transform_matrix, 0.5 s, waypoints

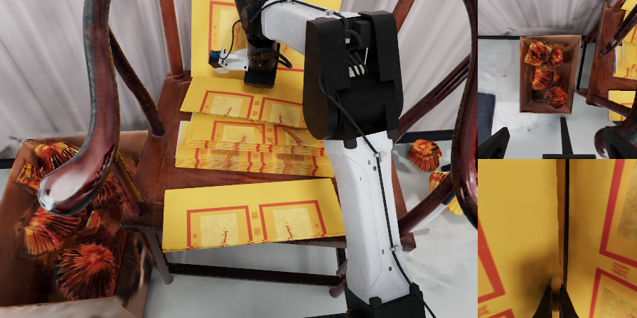R 554 -165 55, 39 -15 -91, 87 -26 42, 9. L 279 277 314, 45 0 -89, 0 -100 0, 95. Camera -28 -23 562, 57 -10 -81, -11 -99 4
right matrix: 0.302 0.870 0.391 0.554 0.953 -0.263 -0.151 -0.165 -0.029 0.418 -0.908 0.055; gripper: 0.009
left matrix: 0.893 0.005 0.449 0.279 0.004 -1.000 0.003 0.277 0.449 -0.001 -0.893 0.314; gripper: 0.095

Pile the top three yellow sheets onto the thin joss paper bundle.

right matrix: 0.280 0.873 0.400 0.563 0.960 -0.247 -0.133 -0.169 -0.017 0.421 -0.907 0.040; gripper: 0.000
left matrix: 0.893 0.005 0.450 0.279 0.004 -1.000 0.002 0.277 0.450 0.000 -0.893 0.314
